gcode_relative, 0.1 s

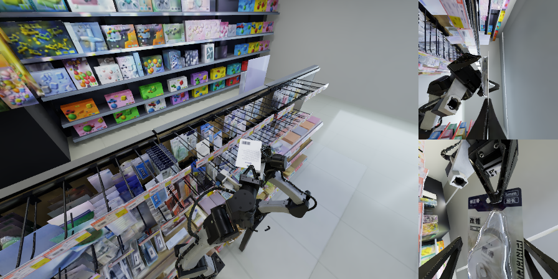R 83 -89 646, 7 73 68, -74 -42 52, 92. L 35 -32 640, 50 -86 11, -2 12 99, 2. Camera -133 322 1082, 58 -51 -64, -66 -75 0

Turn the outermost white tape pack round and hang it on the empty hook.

T1 G91 G1 X0.3 Y0.3 Z0.2 A0.0 B0.0 C0.0 S93.2
T2 G91 G1 X0.0 Y0.0 Z0.0 A0.0 B0.0 C0.0 S0.0
